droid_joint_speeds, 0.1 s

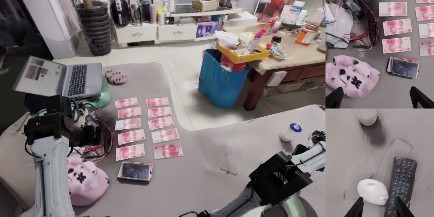R joints -70 125 117 -60 -18 -29, 225 -644 136, 42 -23 -88, -60 -80 -8, 44. L joints 14 77 98 -85 6 10, 273 229 300, 45 1 -89, 4 -100 1, 95. Camera -103 -42 831, 70 -2 -72, -6 -100 -2

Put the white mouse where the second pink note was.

[0.02, 0.37, 0.69, -0.63, 0.06, -0.67, 0.48, 0.00, 0.00, 0.00, 0.00, 0.00, 0.00, 0.00]
